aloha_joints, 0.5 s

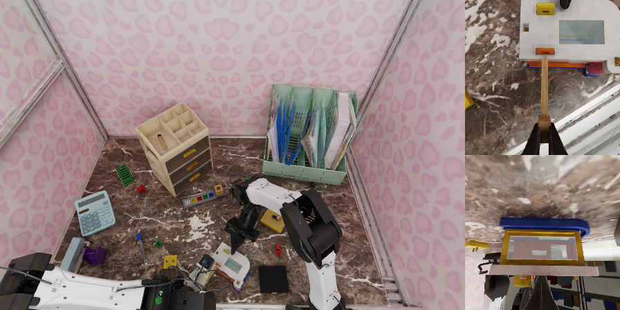R joints 35 116 78 -73 -39 59, 184 -49 77, -58 36 -73, -52 -85 -1, 0. L joints -90 76 41 -39 -25 -54, 68 48 83, 41 -26 -87, -53 -85 0, 11. Camera -103 -57 912, 63 2 -77, 1 -100 -1
[-1.566, 1.319, 0.722, -0.679, -0.428, -0.949, 0.11, 0.617, 2.017, 1.367, -1.270, -0.677, 1.031, 0.00]

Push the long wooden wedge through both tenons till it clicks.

[-1.536, 1.334, 0.737, -0.665, -0.420, -0.919, 0.00, 0.619, 2.063, 1.334, -1.215, -0.608, 1.017, 0.00]
